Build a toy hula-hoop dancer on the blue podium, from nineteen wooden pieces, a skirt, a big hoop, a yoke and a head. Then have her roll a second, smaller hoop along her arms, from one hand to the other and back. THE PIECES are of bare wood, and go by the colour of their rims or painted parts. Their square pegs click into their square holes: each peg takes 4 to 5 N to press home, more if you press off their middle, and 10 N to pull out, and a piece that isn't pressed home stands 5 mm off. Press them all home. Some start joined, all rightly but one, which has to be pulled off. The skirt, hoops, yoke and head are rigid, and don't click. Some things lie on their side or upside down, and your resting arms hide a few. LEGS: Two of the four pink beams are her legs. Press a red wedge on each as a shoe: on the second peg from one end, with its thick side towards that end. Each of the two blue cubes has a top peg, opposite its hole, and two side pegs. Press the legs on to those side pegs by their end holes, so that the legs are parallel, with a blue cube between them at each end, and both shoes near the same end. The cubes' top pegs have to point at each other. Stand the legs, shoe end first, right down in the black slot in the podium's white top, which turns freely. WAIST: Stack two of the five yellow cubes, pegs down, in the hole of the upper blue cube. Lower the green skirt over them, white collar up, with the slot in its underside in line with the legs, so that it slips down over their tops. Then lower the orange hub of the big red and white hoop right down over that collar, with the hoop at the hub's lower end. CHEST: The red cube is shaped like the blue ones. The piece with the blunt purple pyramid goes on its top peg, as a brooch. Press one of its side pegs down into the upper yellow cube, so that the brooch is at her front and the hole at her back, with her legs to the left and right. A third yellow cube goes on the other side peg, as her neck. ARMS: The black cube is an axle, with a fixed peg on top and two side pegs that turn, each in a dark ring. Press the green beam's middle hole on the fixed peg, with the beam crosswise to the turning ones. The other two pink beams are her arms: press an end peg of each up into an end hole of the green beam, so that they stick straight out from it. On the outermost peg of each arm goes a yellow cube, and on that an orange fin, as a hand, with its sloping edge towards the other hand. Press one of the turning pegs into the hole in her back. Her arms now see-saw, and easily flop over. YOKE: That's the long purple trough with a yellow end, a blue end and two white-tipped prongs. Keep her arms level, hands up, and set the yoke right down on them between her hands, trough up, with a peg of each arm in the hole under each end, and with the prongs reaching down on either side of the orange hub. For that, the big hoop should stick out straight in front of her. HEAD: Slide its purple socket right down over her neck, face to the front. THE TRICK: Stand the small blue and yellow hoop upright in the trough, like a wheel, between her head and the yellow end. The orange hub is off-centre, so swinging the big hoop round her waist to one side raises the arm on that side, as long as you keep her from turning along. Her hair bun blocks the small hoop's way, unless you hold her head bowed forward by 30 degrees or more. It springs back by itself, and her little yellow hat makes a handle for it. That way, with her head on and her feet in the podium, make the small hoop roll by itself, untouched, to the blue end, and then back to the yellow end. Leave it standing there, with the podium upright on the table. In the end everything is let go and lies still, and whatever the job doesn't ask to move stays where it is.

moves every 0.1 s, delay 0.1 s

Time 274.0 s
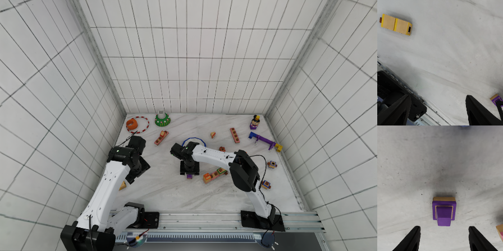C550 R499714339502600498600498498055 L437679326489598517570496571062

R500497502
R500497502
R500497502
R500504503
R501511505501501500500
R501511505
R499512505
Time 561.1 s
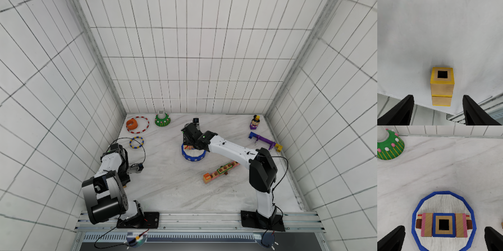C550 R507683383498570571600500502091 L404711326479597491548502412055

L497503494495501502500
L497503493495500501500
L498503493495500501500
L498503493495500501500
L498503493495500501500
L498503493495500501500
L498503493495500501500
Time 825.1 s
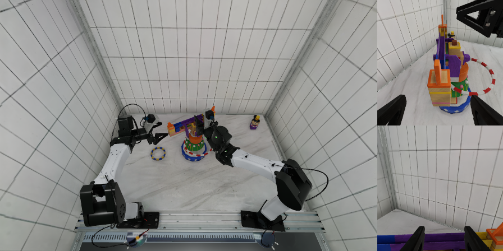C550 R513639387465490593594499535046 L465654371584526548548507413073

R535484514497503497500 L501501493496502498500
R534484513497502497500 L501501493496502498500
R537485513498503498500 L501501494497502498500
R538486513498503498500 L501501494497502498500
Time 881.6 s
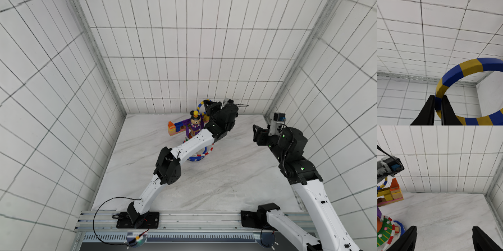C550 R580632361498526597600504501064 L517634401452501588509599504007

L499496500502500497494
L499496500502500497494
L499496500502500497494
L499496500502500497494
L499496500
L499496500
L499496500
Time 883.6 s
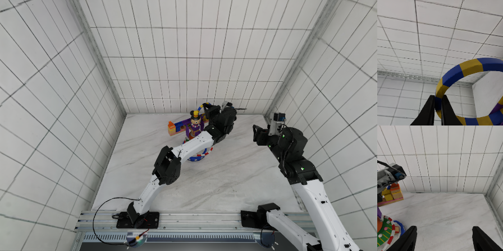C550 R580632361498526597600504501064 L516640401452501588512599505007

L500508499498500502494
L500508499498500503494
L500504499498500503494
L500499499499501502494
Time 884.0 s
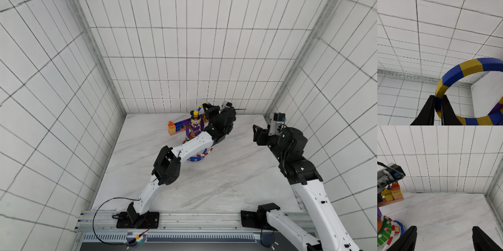C550 R580632361498526597600504501064 L516640401452501588514599507007

hold
hold
hold
hold
hold
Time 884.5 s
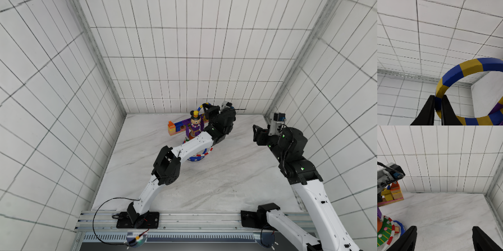C550 R580632361498526597600504501064 L516640401452501588514599507007

hold
hold
hold
R495506501499499504470 L501501499499500501540
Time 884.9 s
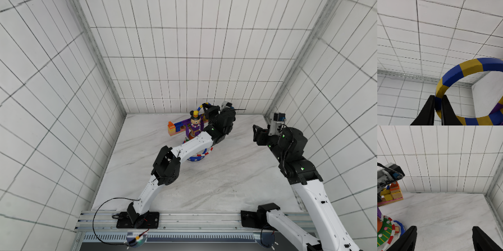C550 R580632361498526597600504501064 L516640401452501588513599506007

R489512502499497508470 L501501499499499501540
R481522504497495514484 L502501495500500500531
R476532505495494518500 L503500490
R471537505494493522500 L504499485
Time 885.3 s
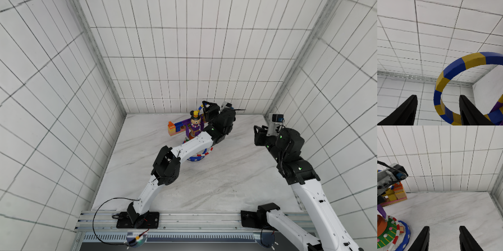C550 R577636362494527596599511503034 L516641400453501588511599505048

R468537505494493525500 L502494482
R477525504496495520500 L503492483502500496500
R476523503496495521500 L503485484502502496500
R474524504495495522500 L501481486502503495500
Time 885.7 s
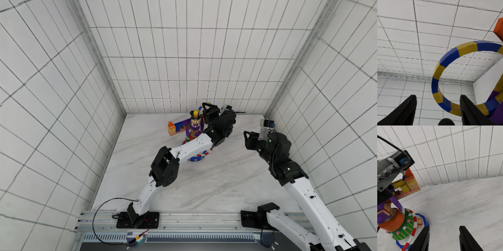C550 R569647363483532593595530507034 L516640397453501588509600503049

R478522502495495518500 L500485489502503496500
R476527502493495519500 L499483493502505495500
R474528502493494521500 L500482496501507495500
R478523501494495517500 L503487499501507496500
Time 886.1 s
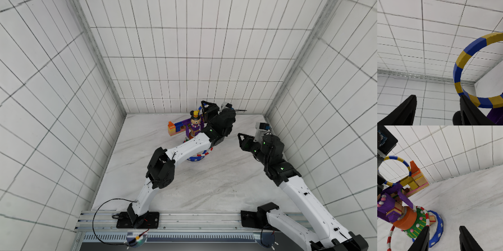C550 R564654364475533591589544508034 L514635395454501589511599504049

R477527501492495518500 L502485500500509495500
R474526500492495520500 L502482500500510494500
R479522499493495516500 L503485499500509495500
R477528498491495517500 L500481500500509493500
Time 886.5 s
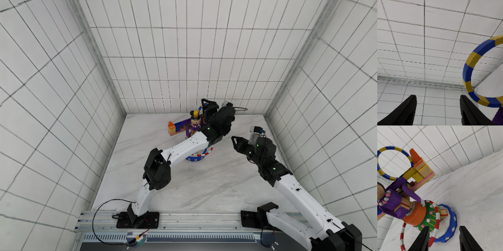C550 R556663364465535587579561507034 L514631394462503592513599502049

R475527499490495520500 L498478501500510492500
R471533498488494521500 L496476501499512490500
R470536498487494521500 L494474501499514489500
R471530499488495520500 L494473500498515487500
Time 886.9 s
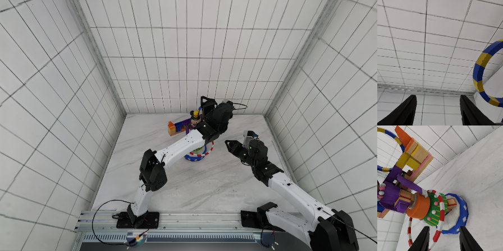C550 R549674364455539581568573502034 L513626394471507596515599498049

R471525501490495519500 L495475500496516487500
R474518505493496516500 L496480499494517486500
R478515507495497512500 L497485498492517486500
R484508507498498508500 L497489497490518485500
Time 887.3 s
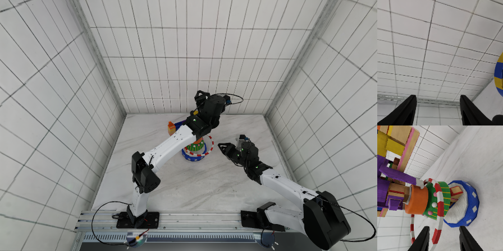C550 R541683366447540574556583496034 L509619393486513598524597491049

R489505505499499506500 L497490496489518484500
R493500503500499504500 L497492494487518483500
R496499501501499503500 L497494492486518482500
R497499500 L498497490485517481500
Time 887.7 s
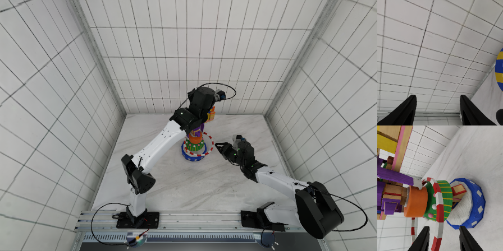C550 R538685368445539573552585494034 L506615393503523597533592477049

R497499499 L498501489484517481500
R498501499 L499503488483516481500
R498502498 L500504487482516481500
R498502498 L500505486481515480500
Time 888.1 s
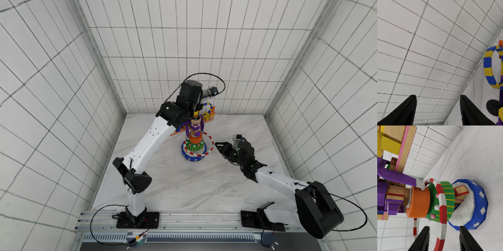C550 R537685368444538574551586495034 L502614391521535591541581459049

R499502499 L500506485481514480500
R499502499 L500508484480513480500
R499503499 L500508483480513479500
R499503499 L501507482480512479500
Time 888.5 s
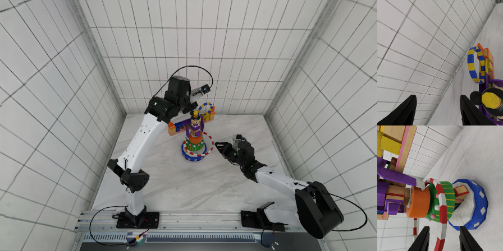C550 R537685368444538574551586495034 L499616388537546581547565441049

R499503498 L501507482479511479500
R499503498 L502511482478511479500
R499503498 L502515483478511479500
R499503498 L502518483478510480500
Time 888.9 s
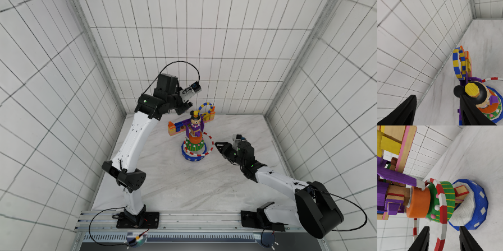C550 R537685368444538574551586495034 L496618384553551568551545427049

R499503498 L503518483478510480500
R499503498 L505517484480509480500
R499503498 L505519486481509480500
R500504499 L507518491485507483500
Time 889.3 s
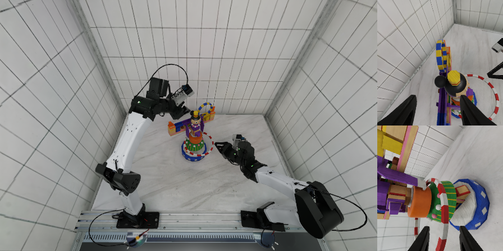C550 R537684368443537574551586496034 L493624380563555554551523417049

R500504499 L510512495490506485500
R500504499 L511505499494505488500
R501503499 L513501501497504491500
R501503499 L512498503499502493500
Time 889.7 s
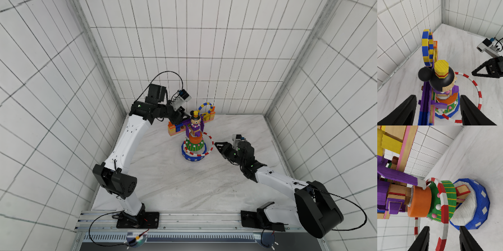C550 R537684368443537573551586496034 L494632377572554543548504413049

R501503499 L512500504499502494500
R501503499 L513502503498502495500
R501503499 L512501503499502495500
R501503499 L512502504499501496500
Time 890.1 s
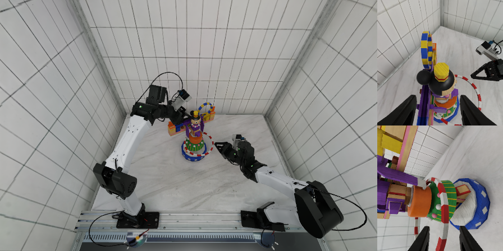C550 R537684368443537573551586496034 L495633378574552542548503412049

R501503499 L513504504498501497500
R501503499 L513501503499501497500
R501502499 L511500503499501497500
L509501504499501497500
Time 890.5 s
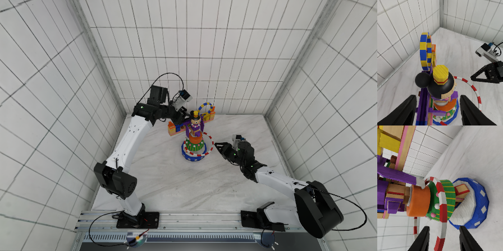C550 R537685368443538573551586495034 L496633378575551542548502412049

L508503504
L508503503
L507503502498501498500
L507502502
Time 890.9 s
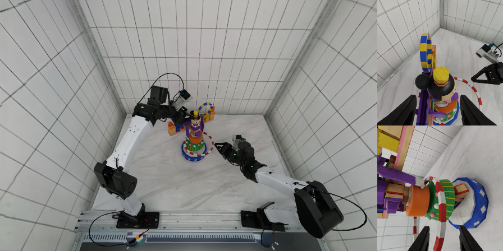C550 R537685368443538573551586495034 L496633379575551542548502412049

L507502502498501498500
L507502502
L507502502
L507502502
L507502502
L507502502
L505503503
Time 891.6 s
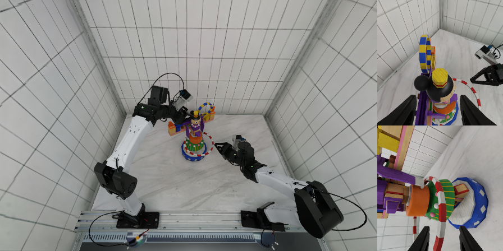C550 R537685368443538573551586495034 L497633379576550542548501412049

L504503503
L503503503
L503503503
L503503504
L503503504
L503504504
L503503503
L503503503
L503503503
L508508505
L513512507
L517516510
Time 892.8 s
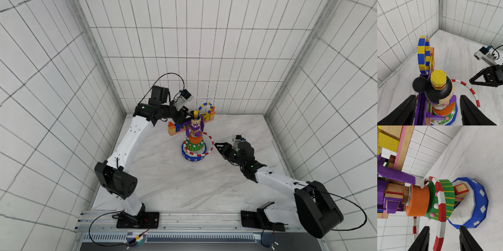C550 R537685368443538573551586495034 L498633379576549541547501412049

L517518512
L514517513
L510514513
L507512511499497501500
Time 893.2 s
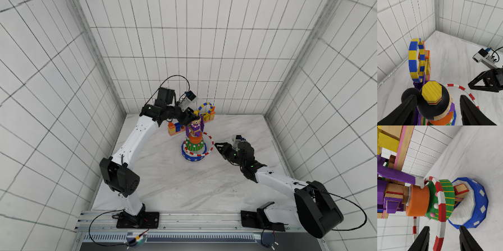C550 R537685368443538573551586495034 L504636380578549539545499411049

L506511511499497501500
L506511510499498502500
L504511509499498502500
L501509508500498502500
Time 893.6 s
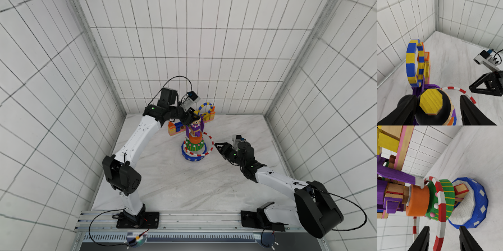C550 R537685367443538573551586495034 L506638382578549539545499411049

L499504507500497502500
L498499504502498501500
L497495502502498501500
L498495502502498501500
L498495502502498501500
L497495502502498501500
L497495502502498501500
L498495502
L498495502
L498495502502498501500
L498495502
L498495502
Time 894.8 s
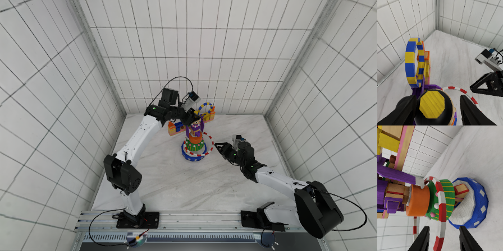C550 R537685367443538573551586495034 L507639382578550539546499411049

L498495501
L498496501
L498497500
L499497499
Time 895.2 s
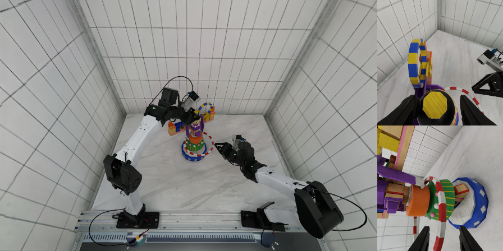C550 R537685367443538573551586495034 L506639383577550541547500412049

L499497499
L499497499
L499497499
L499497499
L499498499
L499498499
hold
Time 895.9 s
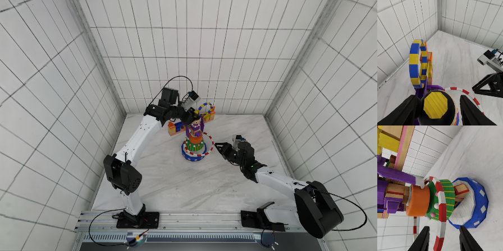C550 R537685367443538573551586495034 L506638383577549541547500412049

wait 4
L499499499500500500460
L499500499500500500460
L499500499500500499470
L499499499500500499479
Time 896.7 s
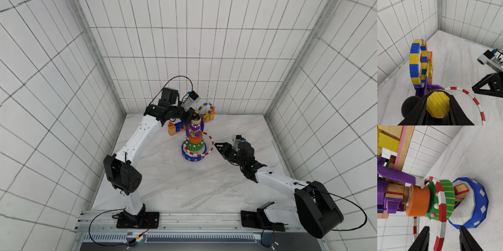C550 R537685367443538573551586495034 L506638383576550541547500412022

L499499499500500499479
L499499499500500499479
R496502505
R492504510
R492503510
R489501512
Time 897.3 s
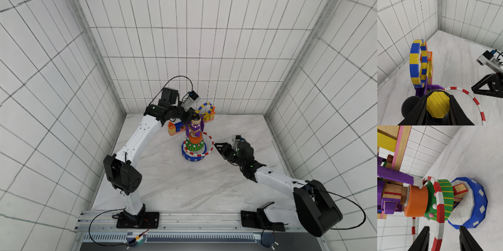C550 R537687368443539572551586494034 L506638383576550541547500412022

R488494513
R488492515503499502500
R491493513503500502500
R491494512
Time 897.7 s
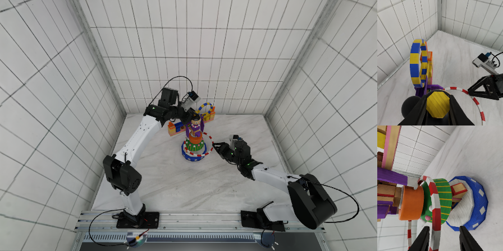C550 R534689370443540571552585494034 L506638383577549541547500412022

R491494512
R490495514
R489495514
R491494512
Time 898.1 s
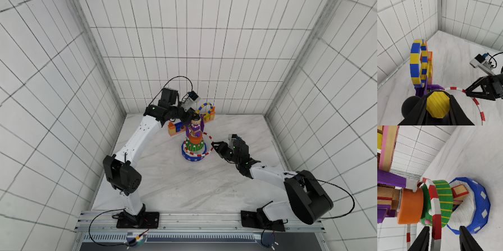C550 R533689371442540571552585494034 L506638383577549541547500412022

R493493509
R495493508
R496493507
R496494507
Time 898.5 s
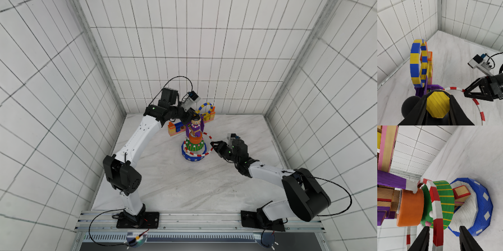C550 R532690373442539571552585495034 L506638382577549541547500412022

R496494507
R496494507
R496494507
R496494507
R496494507
R497495506
R498497504
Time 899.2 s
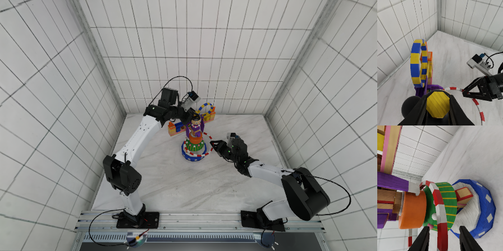C550 R531689374442538572551586495034 L506638382577549541547500412022

R499499502
hold
hold
R500500501500500500495
R500501501500500499495
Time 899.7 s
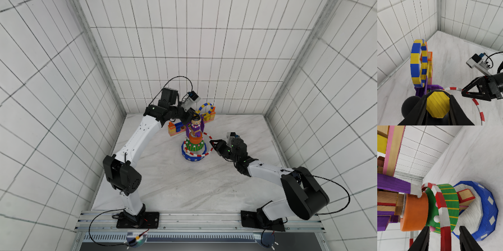C550 R531688374442538572551586496034 L506638382577549541547500412022

R500501500500500499494
R500501500500500499494
R500501500500499499494
R500501500500499499494
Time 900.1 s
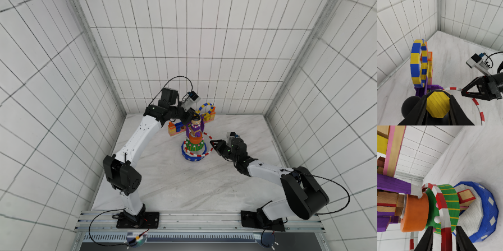C550 R531688374442538573551586496025 L506638382577549541547500412022

R500501499500499499494
R500502499499499499494
R500502499499499499494
R500502499499499499494
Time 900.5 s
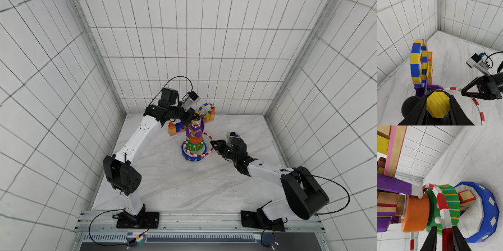C550 R531688375442537573551586496017 L506638382577549541547500412022

R500502499499499499494
R500501499500499500495
R500500499500499500495
R500500499500499500495
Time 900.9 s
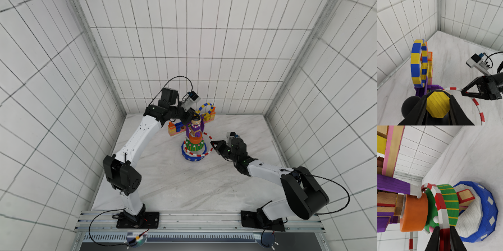C550 R531688374443538572551586495011 L506638382577549541547500412022

R500501500500500500495 L502500498504500502490
R500501500500500500507 L503500496508500505490
L502500496511499506490
L504500495513499508490
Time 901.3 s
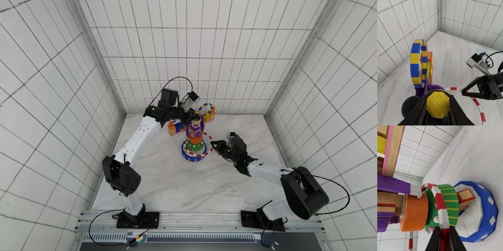C550 R531688374442538572551586495011 L506638382576549542547502412022

L504501496514499508490
L504501497514499509490
L503501497514499509490
L504502497515499509490
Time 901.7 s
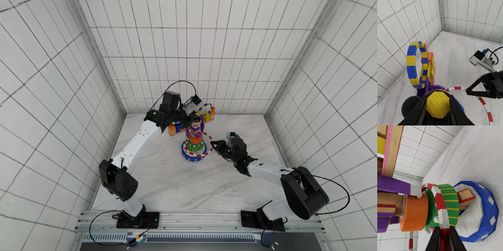C550 R531688374442538572551586495011 L507638379573548548547515413022

L504502497515499509490
L504502497515499509490
L504502498514499509490
L504503498514499509490
